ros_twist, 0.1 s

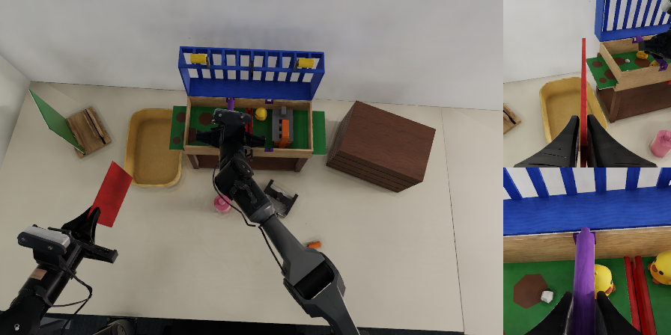R 537 44 210, 78 12 -61, 3 -99 -15, 16. L 275 290 333, 88 -21 -42, -24 -97 0, 4. Camera 195 -3 1002, 28 -2 -96, 5 -100 3

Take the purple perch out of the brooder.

right_twist: {linear: {x: -0.020, y: -0.038, z: 0.042}, angular: {x: -0.04, y: 0.00, z: -0.04}}
right_gripper: {position: 0.000}
left_twist: {linear: {x: 0.000, y: 0.000, z: 0.000}, angular: {x: 0.00, y: 0.00, z: 0.00}}
left_gripper: {position: 0.000}
